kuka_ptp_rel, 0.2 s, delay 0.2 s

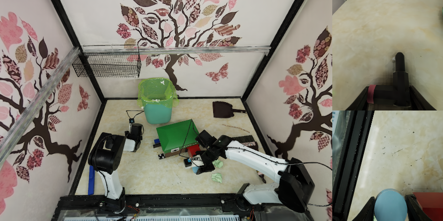R joints 42 78 52 -55 -23 -60, 144 -90 101, -15 39 -91, 97 25 -5, 47. L joints -12 106 41 23 -25 -13, 421 289 20, 73 29 -61, 26 -96 -14, 56. Camera -124 62 889, 64 0 -76, -2 -100 -1

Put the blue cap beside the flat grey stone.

R: PTP_REL {A1 -3.15, A2 0.24, A3 0.94, A4 -2.18, A5 2.61, A6 -3.46}
R: GRIP(0.6)
L: GRIP(15.4)
